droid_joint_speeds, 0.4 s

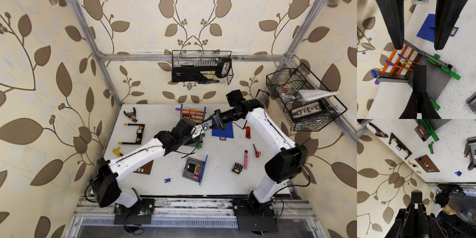R joints 18 101 101 -66 -51 77, 329 -64 282, 1 82 -57, -74 -38 -56, 31. L joints -50 84 71 -25 -14 34, 316 4 249, 68 -43 -60, -73 -39 -56, 7. Camera -127 70 889, 63 1 -78, 1 -100 -1

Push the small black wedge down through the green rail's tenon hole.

[0.01, 0.00, 0.00, 0.01, 0.00, 0.01, 0.66, 0.00, 0.00, 0.00, 0.00, 0.00, 0.00, 1.00]
